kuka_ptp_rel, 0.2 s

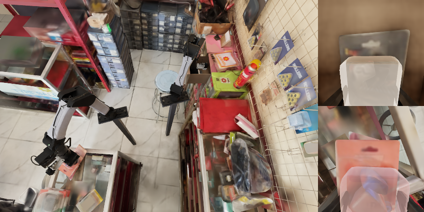R joints -49 98 67 -44 -1 -6, 241 -500 355, 19 -18 -96, -69 -72 0, 73. L joints 137 123 60 -20 14 62, -236 495 194, 8 24 -97, 96 -28 1, 69. Camera 466 -26 1313, -39 11 -91, 28 96 0

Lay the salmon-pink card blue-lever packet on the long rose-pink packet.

R: GRIP(69.4)
L: PTP_REL {A1 -0.05, A2 0.11, A3 -0.07, A4 0.17, A5 -0.06, A6 -0.04}
L: GRIP(66.2)
